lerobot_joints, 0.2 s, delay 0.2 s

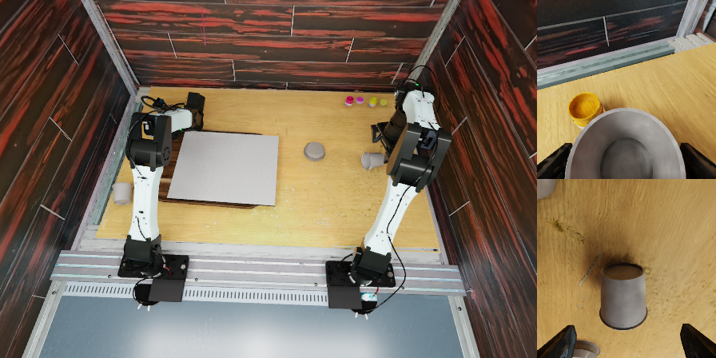R joints -16 127 112 -78 -3 59, 403 -411 92, -5 6 -100, -97 -25 3, 89. L joints -7 141 101 -25 -58 -61, 532 389 32, 32 82 -47, 93 -36 -1, 87. Camera -190 -31 886, 50 1 -86, 3 -100 1
{"right_j1.pos": -16.5, "right_j2.pos": 126.8, "right_j3.pos": 111.9, "right_j4.pos": -78.5, "right_j5.pos": -3.0, "right_j6.pos": 59.3, "right_grip.pos": 98, "left_j1.pos": -6.7, "left_j2.pos": 140.8, "left_j3.pos": 100.7, "left_j4.pos": -24.7, "left_j5.pos": -58.3, "left_j6.pos": -61.0, "left_grip.pos": 96}

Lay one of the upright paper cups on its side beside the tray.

{"right_j1.pos": -16.5, "right_j2.pos": 126.8, "right_j3.pos": 111.9, "right_j4.pos": -78.5, "right_j5.pos": -3.0, "right_j6.pos": 59.3, "right_grip.pos": 98, "left_j1.pos": -6.7, "left_j2.pos": 140.8, "left_j3.pos": 100.7, "left_j4.pos": -24.7, "left_j5.pos": -58.3, "left_j6.pos": -61.0, "left_grip.pos": 63}
